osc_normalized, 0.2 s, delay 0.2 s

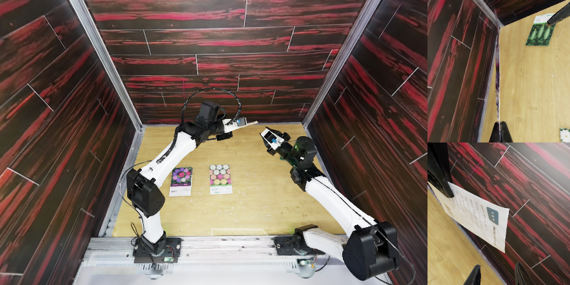R 376 -164 331, 86 52 -3, 42 -66 63, 34. L 414 -35 328, 50 -71 -49, -79 -15 -59, 3. Camera -126 50 892, 63 1 -78, -1 -100 -2

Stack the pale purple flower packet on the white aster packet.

[0.000, 0.000, 0.000, 0.000, 0.000, 0.000, 0.23, -0.182, 0.239, -0.213, 0.256, 0.272, 0.384, 1.00]
